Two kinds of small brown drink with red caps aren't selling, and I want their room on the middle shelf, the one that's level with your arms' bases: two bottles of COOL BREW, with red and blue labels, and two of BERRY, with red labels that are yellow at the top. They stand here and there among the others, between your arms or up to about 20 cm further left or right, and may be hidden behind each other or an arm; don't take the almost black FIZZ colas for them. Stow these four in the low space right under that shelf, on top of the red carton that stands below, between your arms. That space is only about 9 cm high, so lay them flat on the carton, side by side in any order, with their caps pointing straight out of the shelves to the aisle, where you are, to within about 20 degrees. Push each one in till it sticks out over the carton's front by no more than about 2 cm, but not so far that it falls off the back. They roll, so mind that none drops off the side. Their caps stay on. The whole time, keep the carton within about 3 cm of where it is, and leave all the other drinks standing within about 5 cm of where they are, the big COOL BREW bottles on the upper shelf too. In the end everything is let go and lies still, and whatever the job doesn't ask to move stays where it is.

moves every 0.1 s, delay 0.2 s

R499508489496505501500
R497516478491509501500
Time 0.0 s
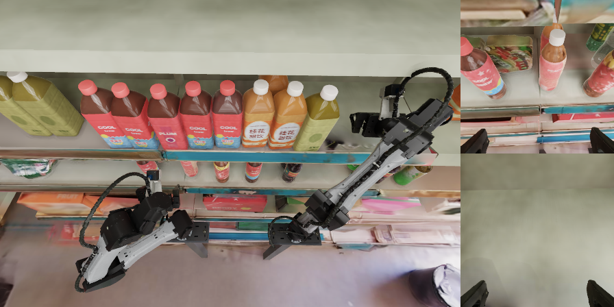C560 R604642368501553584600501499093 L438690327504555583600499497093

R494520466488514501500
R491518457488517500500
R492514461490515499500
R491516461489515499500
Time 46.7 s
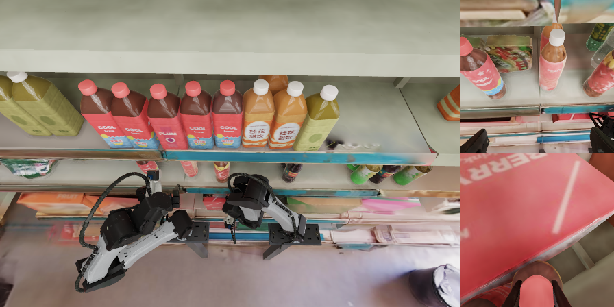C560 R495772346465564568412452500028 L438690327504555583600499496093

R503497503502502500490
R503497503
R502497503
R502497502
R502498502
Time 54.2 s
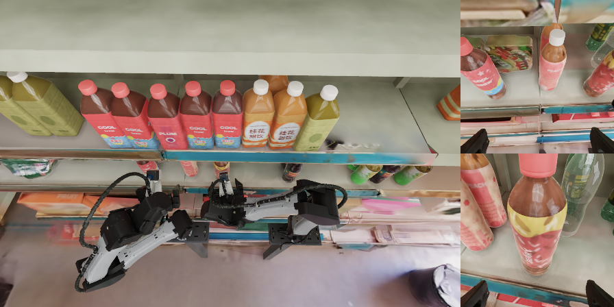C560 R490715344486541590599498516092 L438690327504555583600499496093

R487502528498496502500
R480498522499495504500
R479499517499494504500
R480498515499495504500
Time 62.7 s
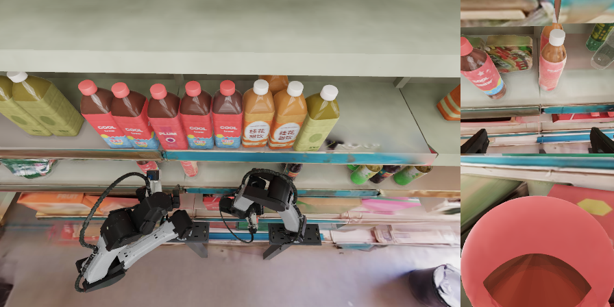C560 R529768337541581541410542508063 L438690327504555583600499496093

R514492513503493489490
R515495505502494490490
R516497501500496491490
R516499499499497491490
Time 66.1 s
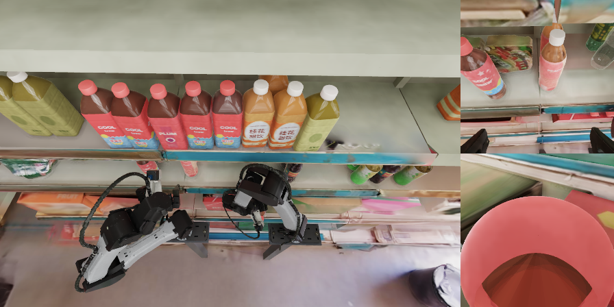C560 R534771339547579539414551500066 L438690327504555583600499496093

R498504495497502502500
R498505494496502503500
R498505494496502503500
R498505494496502503500
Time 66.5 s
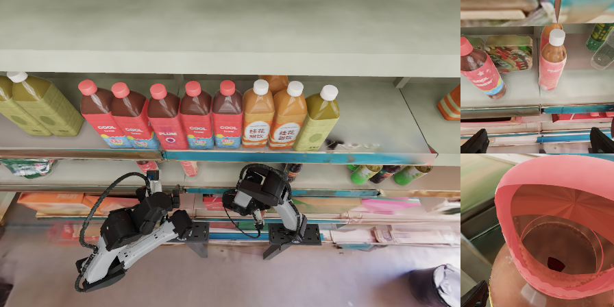C560 R535769341548576543415553501092 L438690327504555583600499496093

R499504495497501502500
R499503497
R501503490503498497500
R504505483507495492500
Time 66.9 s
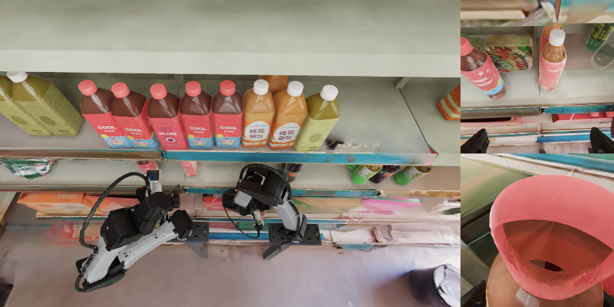C560 R534770339548579540414552501092 L438690327504555583600499496093

R505507478510492489500
R507508478512492488500
R505504485512494490500
R504502489512495492500
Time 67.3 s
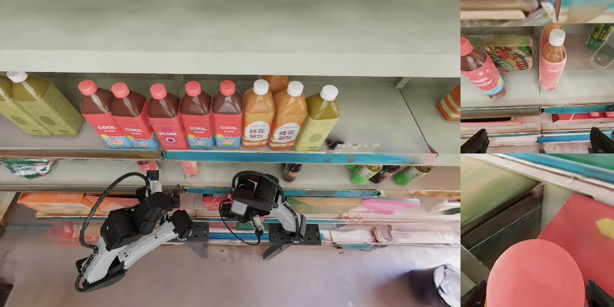C560 R534773333550573547418557498092 L438690327504555583600499496093

R504500491512494492500
R505500492512493491500
R505498493512492489500
R504497494513492489500
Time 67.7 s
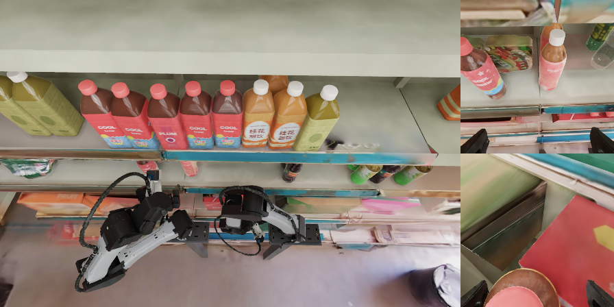C560 R533776329550566556421561498092 L438690327504555583600499496093

R504493493513491489500
R504491493514490488500
R505486492515489487500
R507482491515488486500
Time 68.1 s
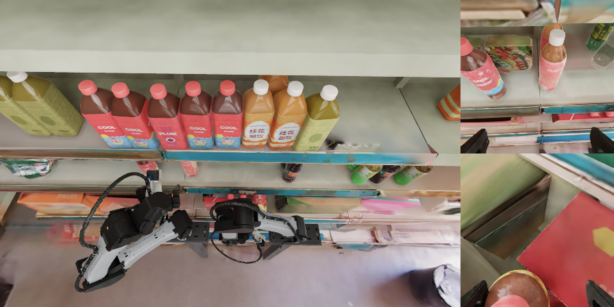C560 R531776325549557566425566499092 L438690327504555583600499496093

R511477492515489486491
R514474493514490486491
R515479498511494488460
R512485502507496491460
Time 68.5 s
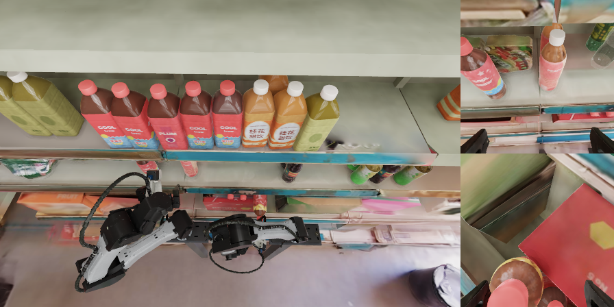C560 R530774321545545577430571499084 L438690327504555583600499496093

R509489516505497494460
R507490528504496495460
R504492540504496496463
R499494546503495497472
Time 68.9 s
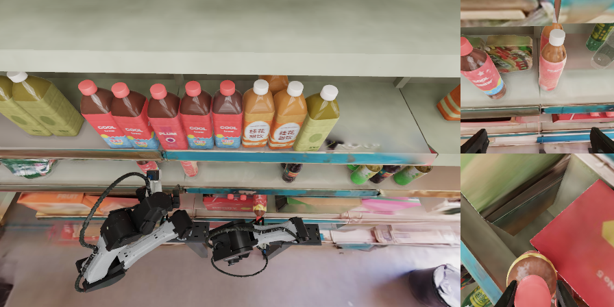C560 R533771323546540579433574501029 L438690327504555583600499496093

R496494541503493497472
R494494538503491497472
R492494533503490496490
R491494531504491497490
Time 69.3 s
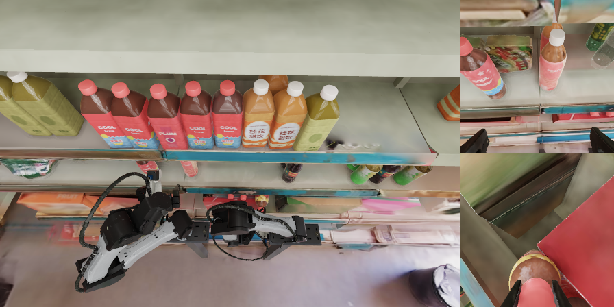C560 R536771334550540577434575504029 L438690327504555583600499496093

R490494527504491497490
R489494523504491498490
R489494518504492498490
R489494516504493499490
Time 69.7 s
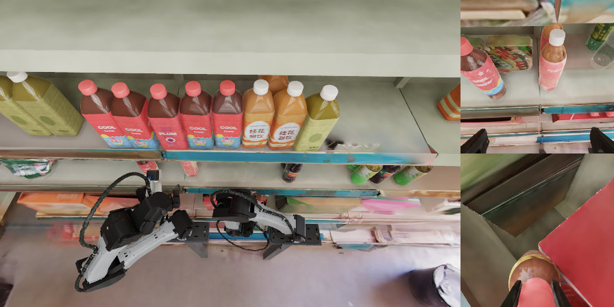C560 R537771341549540578435576502029 L438690327504555583600499496093

R489495515504494499490
R489495516504494499490
R489496516503495499490
R489496516503495499490
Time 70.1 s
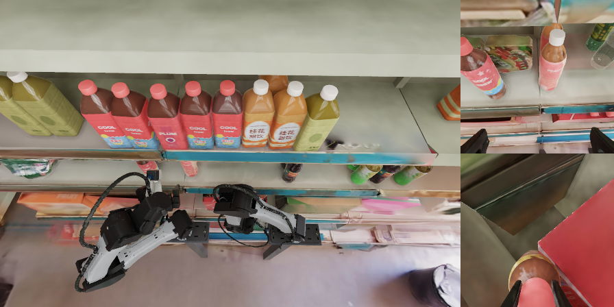C560 R536771344549539578436577502029 L438690327504555583600499496093

R489497513503495500490
R490496510503495500490
R490496507503495500490
R490496507503496501490
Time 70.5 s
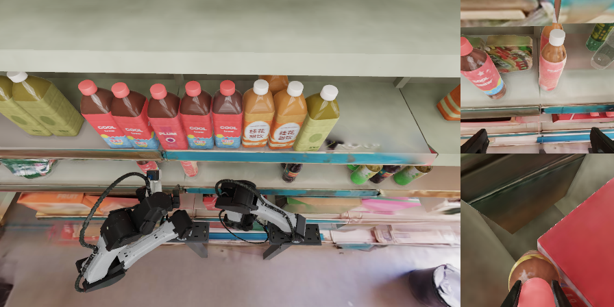C560 R536771346549539578437577501029 L438690327504555583600499496093

R490496506503496501490
R490496506504496501490
R491496505504496501490
R494496504503497500490
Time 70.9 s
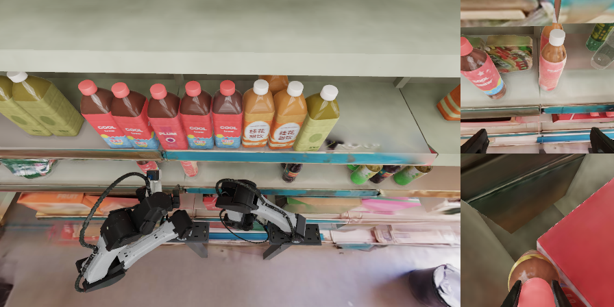C560 R536771347548539578437577500029 L438690327504555583600499496093

R495496504503497500490
R496496503503498500490
R497497502
R498497501
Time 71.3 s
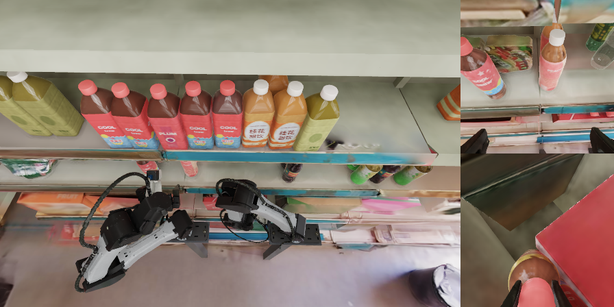C560 R535771347546538580437577499029 L438690327504555583600499496093

R499497501
R500497501
R502497501
R503497500
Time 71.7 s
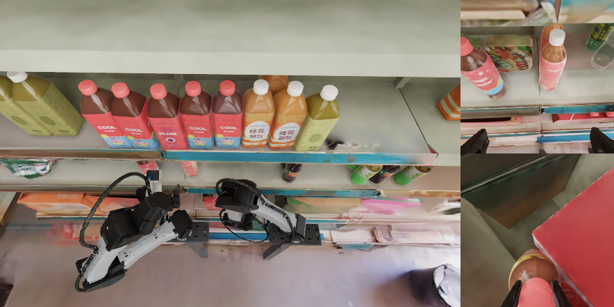C560 R534771348546538580436577500029 L438690327504555583600499496093

R503497500
R503497500
R503497500
R502497500
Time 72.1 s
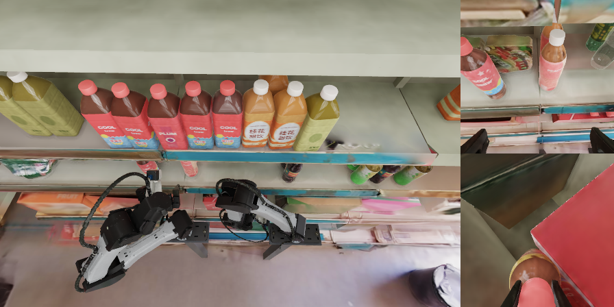C560 R534771348546538580435576501029 L438690327504555583600499496093

R502498500
R502498500
R502498500
hold
hold
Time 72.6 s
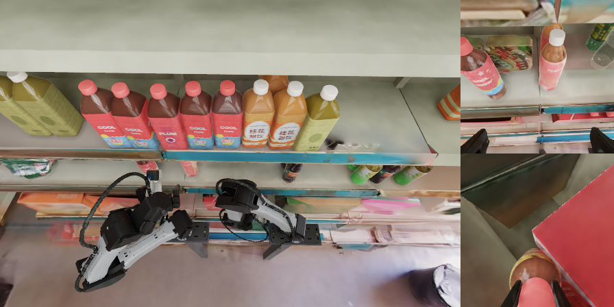C560 R534770348546538581436577501029 L438690327504555583600499496093

R500499501500500500528
R500500501500500500528
R500501500499500500524
R502506496496502501500
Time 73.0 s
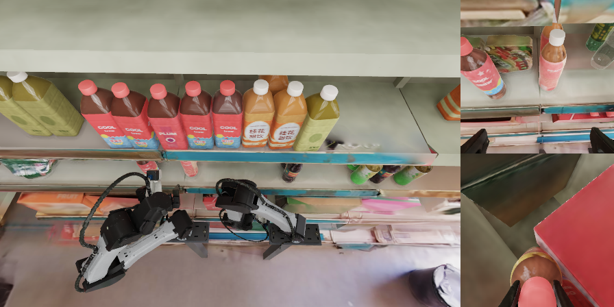C560 R533769349544534583437577502053 L438690327504555583600499496093

R502506496496502500500
R503506496496502500500
R502506492495502500500
R502507487494502500500
R501504483495503501500
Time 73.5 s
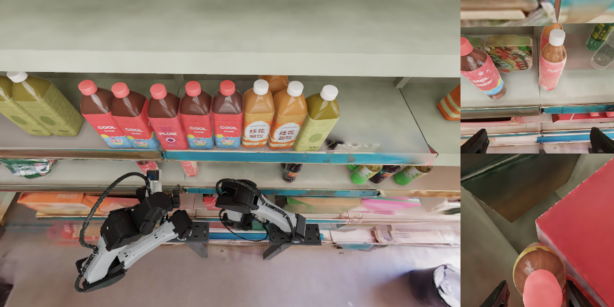C560 R533769349545534583437577502055 L438690327504555583600499496093

R499502480495504503500
R503494476497511507500
R506487474499517511500
R510481476501523514500
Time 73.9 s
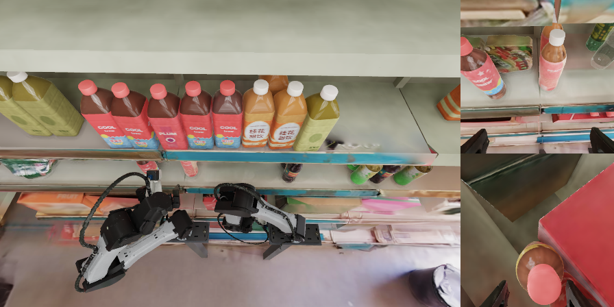C560 R532767345544535582437577501055 L438690327504555583600499496093

R516478478501526515500
R521476481502528514500
R523476481502529513500
R526477481502529512500
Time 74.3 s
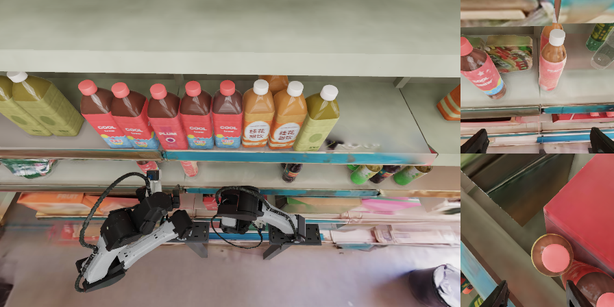C560 R532760340552540576426566516055 L438690327504555583600499496093

R529478482503529512500
R530479482503529512500
R530479482504529512500
R529481483504528513500
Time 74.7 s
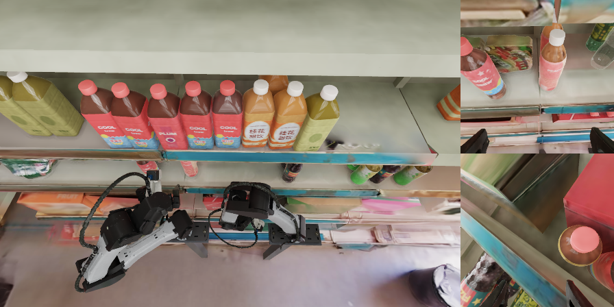C560 R537751337562544565424553537055 L438690327504555583600499496093

R529482484505528513500
R531484486506528513509
R531486488506527513509
R530489495508525515511
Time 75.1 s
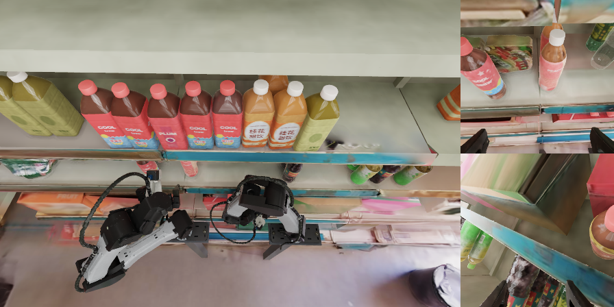C560 R544744335569549554428538558059 L438690327504555583600499496093

R527493502510523516507
R532496504511523516510
R536498505511523514506
R538501504512523514509 L507506501499500500500
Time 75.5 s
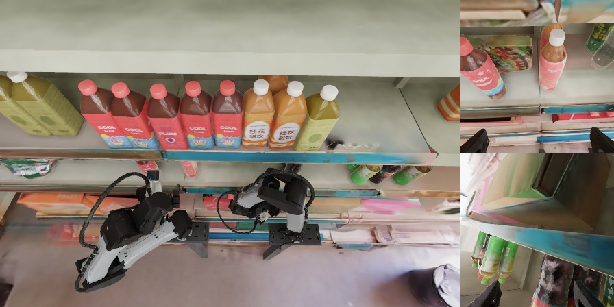C560 R554739336573553543439521576072 L438690327504555583600499496093

R536503504512522514507 L513512501498500500500
R534504502513521514510 L518519504497499501500
R533504502514520513507 L522522506497499501500
R531503501514519512509 L523522511498501501500
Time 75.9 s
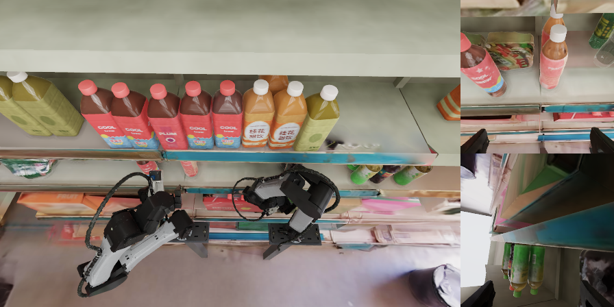C560 R570737336576557531459504591084 L439694327499558582600501501093

R530502500514519511506 L523521515499504500500
R527502499514519511500 L523518520500509500500
R525501498514519511500 L519517522501509500500
R521502496513519512500 L511517523502507500500
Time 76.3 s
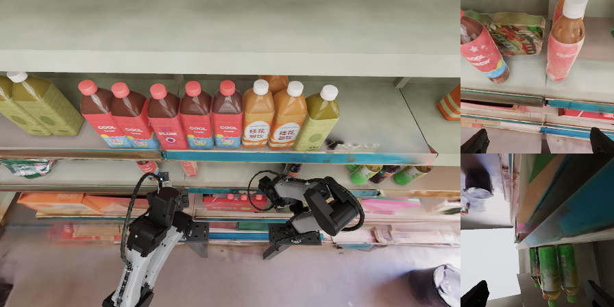C560 R582735333577559522483487598092 L442704329490563577599504509093

R518503496513518512500 L503518523502504500500
R516502497514518512500 L495516524503503499500
R515502497514518512500 L495512527505509499500
R514501500515519512500 L502507531509522501500
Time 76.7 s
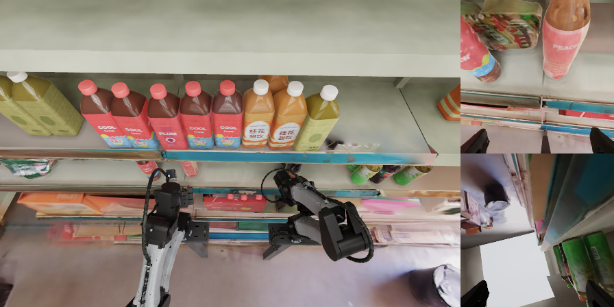C560 R592733329577562512507473596092 L438713333480567571597505522093

R513500503516519511500 L504505534510528502500
R513501505516519510500 L489499530513522502500
R514501508518519510500 L478493527515519503500
R513501513518518509500 L471484523518518505500
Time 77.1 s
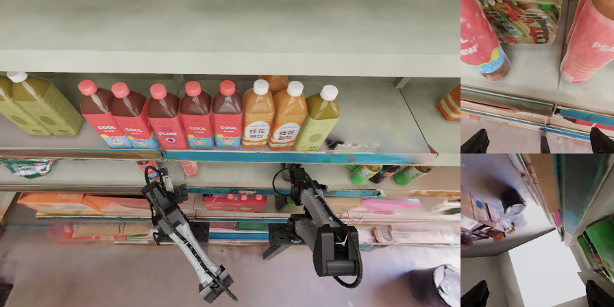C560 R599732323576565501531463587092 L433719339486567573599501517093

R512500517519517508500 L468478520519518508500
R510500522518514507500 L471474517519516511500
R511501522518513506500 L472471514520515512500
R511503521517513505500 L472471511519512512500
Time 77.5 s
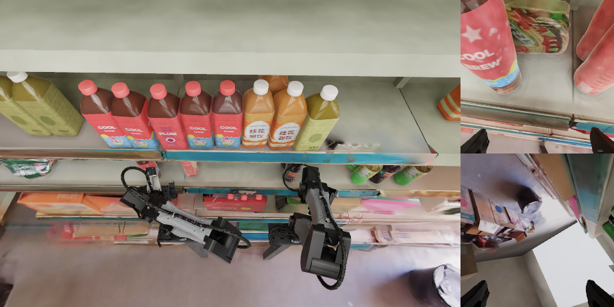C560 R603732320573568491550457575092 L422721342494562578599495511093

R511502521517512505500 L474476508517510509500
R510501523517510504500 L480480507515509508500
R507500524516507503500 L487481507512508507500
R506501521515506502500 L490483506511506506500
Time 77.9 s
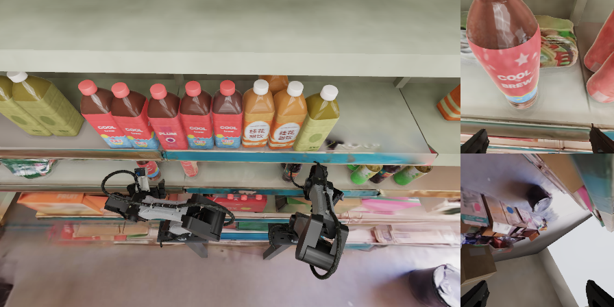C560 R606733319569571483561457567092 L413718343497553585600497505093

R507501519514506502500 L491485504510505504500
R507502517513506502500 L491488503509504502500
R507502517512506502500 L491489502509503501500
R507501518512505502500 L492488503509503501500
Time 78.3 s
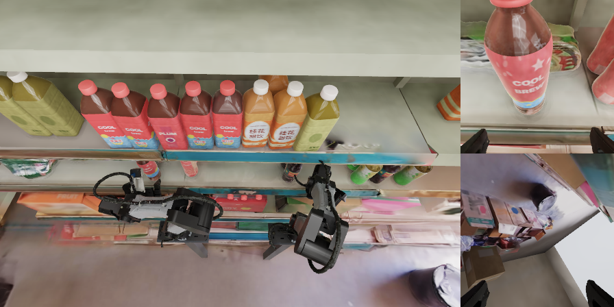C560 R608733318567571480565456562092 L410718344499550587600499502093

R507501518512506502500 L492489502509503500500
R507501518512505502500 L492489503509503500500
R506501519512504501500 L495488503508502501500
R505501520512502501500 L498487503507502501500
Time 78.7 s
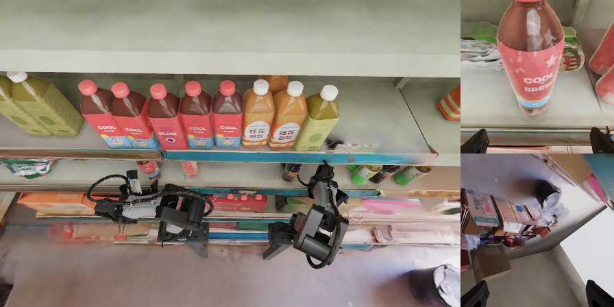C560 R609734317566572477568456559092 L407719343500547588600498501093

R504501521512501501500 L499487503507502501500
R504500521512501501500 L500487503507502501500
R504501520512501501500 L500488503507501500500
R504501520511501501500 L500488503506501500500
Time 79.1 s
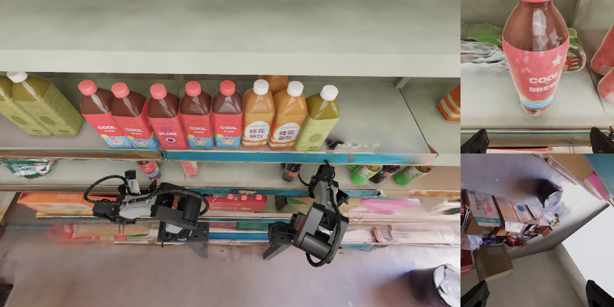C560 R609734317566572477569456558092 L406718343500547588600499500093

R504500518510501501500 L500490503505501500500
R503499515508500500500 L500492502504501500500
R502499509505500500500 L502496501
R501500504 L502499500
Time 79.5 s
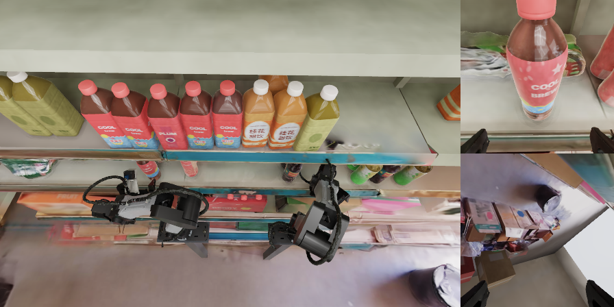C560 R610734321565574482570452553092 L406716344501542591600501499093

hold
hold
hold
hold
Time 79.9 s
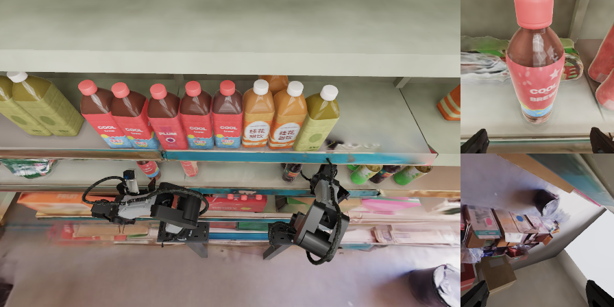C560 R610734322565575484570451552092 L406715344501541591600500499093

hold
L499505505498499500500
L498508510497499501500
L498508521497499501500
L497508528497498501500
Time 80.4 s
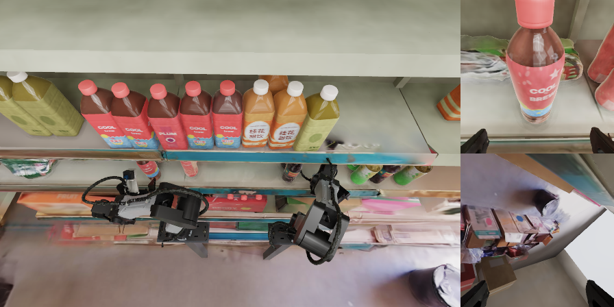C560 R610734322565575484570451552092 L406715345502541591600499499093

L494506530497496501500
L489504527498494501500
L487503523498493501500
L487503519499493501500
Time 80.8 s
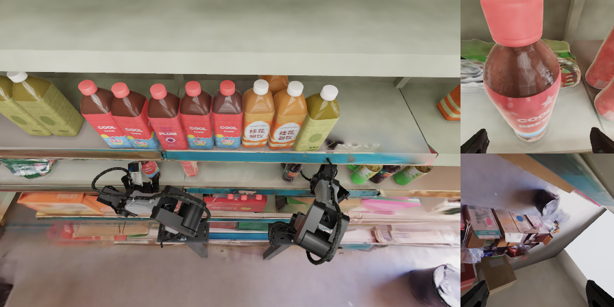C560 R610734322565575484570451552092 L409717355506542590600498494093

L489504512499493501500
L491504509499494501500
L493502508499495501500
L495501509499497501500
